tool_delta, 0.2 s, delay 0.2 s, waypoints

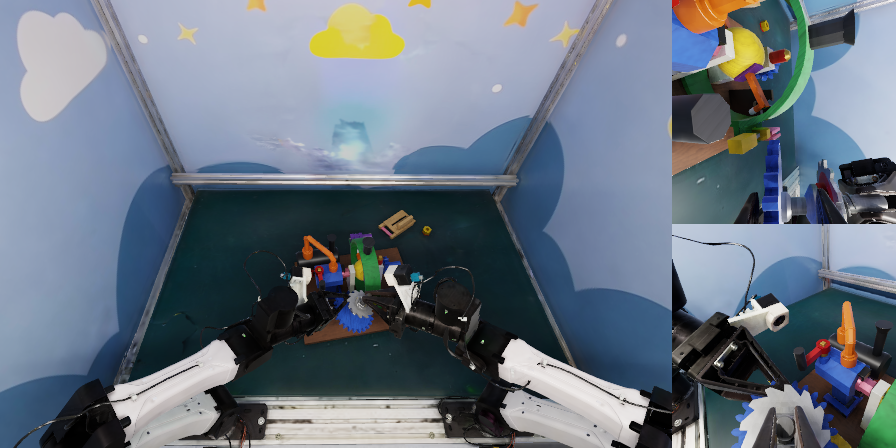R 82 647 329, -88 19 43, 46 19 87, 12. L 23 695 341, 80 33 51, 38 -92 0, 36. Camera 879, 1 77 64, 100 -2 0

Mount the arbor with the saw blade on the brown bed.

R500500500501500500488 L500500499500500500495
